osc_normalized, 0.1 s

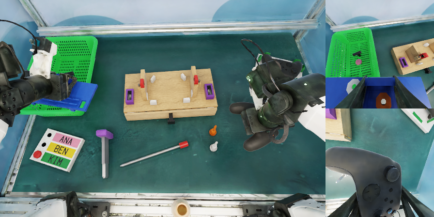R 245 -255 148, 20 -17 -96, 13 -97 20, 71. L 343 317 246, 73 -14 -67, -19 -98 0, 52. Camera 2 6 708, 47 5 -88, 2 -100 -5

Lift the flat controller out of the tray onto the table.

[-0.002, -0.078, -0.027, -0.002, 0.002, -0.094, -0.32, 0.000, 0.000, 0.000, 0.000, 0.000, 0.000, -0.01]
